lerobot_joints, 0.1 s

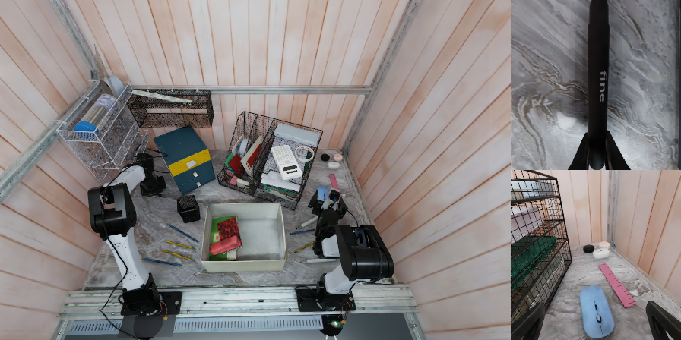R joints -2 90 11 73 19 4, 357 -371 122, 93 -35 -10, -35 -93 -5, 97. L joints 11 123 93 -46 -2 -12, 456 397 26, 23 8 -97, 38 -92 1, 15. Camera -120 -55 886, 63 -1 -77, -2 -100 0
{"right_j1.pos": -1.7, "right_j2.pos": 89.7, "right_j3.pos": 11.2, "right_j4.pos": 72.9, "right_j5.pos": 18.7, "right_j6.pos": 4.4, "right_grip.pos": 100, "left_j1.pos": 10.9, "left_j2.pos": 122.6, "left_j3.pos": 92.6, "left_j4.pos": -45.7, "left_j5.pos": -1.9, "left_j6.pos": -12.3, "left_grip.pos": 16}

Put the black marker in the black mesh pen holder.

{"right_j1.pos": -1.7, "right_j2.pos": 89.7, "right_j3.pos": 11.2, "right_j4.pos": 72.9, "right_j5.pos": 18.7, "right_j6.pos": 4.4, "right_grip.pos": 100, "left_j1.pos": 9.9, "left_j2.pos": 107.5, "left_j3.pos": 86.7, "left_j4.pos": -54.2, "left_j5.pos": 4.9, "left_j6.pos": -18.3, "left_grip.pos": 0}
